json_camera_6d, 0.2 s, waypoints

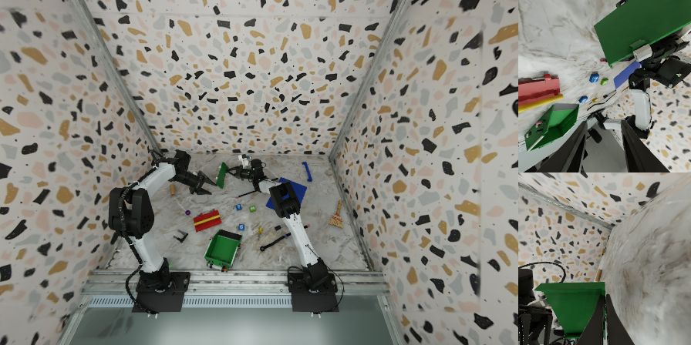R -177 -10 1045, -97 -16 20, 13 33 94, 3. L -225 78 866, 73 41 55, 53 -84 -7, 45. Camera 872, 4 -64 -76
{"right": {"position": [-0.177, -0.010, 1.045], "rotation": [0.216, -0.931, 0.294, 0.134, 0.326, 0.936], "gripper": 0.003}, "left": {"position": [-0.225, 0.078, 0.866], "rotation": [-0.437, -0.342, 0.832, 0.531, -0.845, -0.068], "gripper": 0.045}}

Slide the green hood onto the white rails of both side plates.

{"right": {"position": [-0.178, -0.012, 1.040], "rotation": [0.214, -0.951, 0.225, 0.106, 0.252, 0.962], "gripper": 0.000}, "left": {"position": [-0.224, 0.054, 0.866], "rotation": [-0.439, -0.351, 0.827, 0.487, -0.867, -0.109], "gripper": 0.046}}
